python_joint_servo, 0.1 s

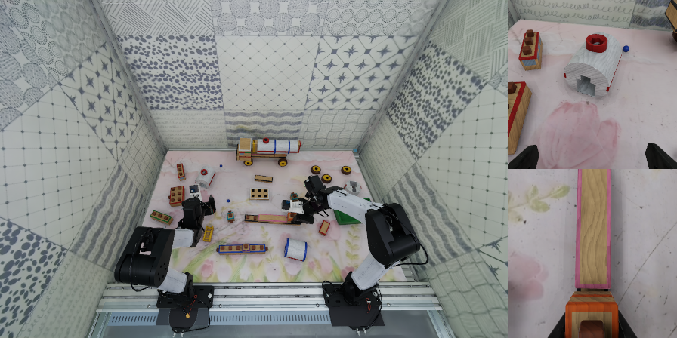R joints 18 98 58 -37 -27 -65, 292 -123 50, 4 50 -87, 100 -6 2, 31. L joints -7 85 20 42 -11 -6, 375 293 77, 90 8 -43, 11 -99 4, 87. Camera -112 59 894, 63 -1 -78, -1 -100 0
right.servo_j([0.322, 1.703, 1.008, -0.646, -0.470, -1.138])
right.gripper.move(0.031)
left.servo_j([-0.115, 1.491, 0.344, 0.725, -0.194, -0.109])
left.gripper.move(0.087)

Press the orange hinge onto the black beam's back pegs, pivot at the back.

right.servo_j([0.324, 1.707, 1.008, -0.642, -0.470, -1.125])
right.gripper.move(0.000)
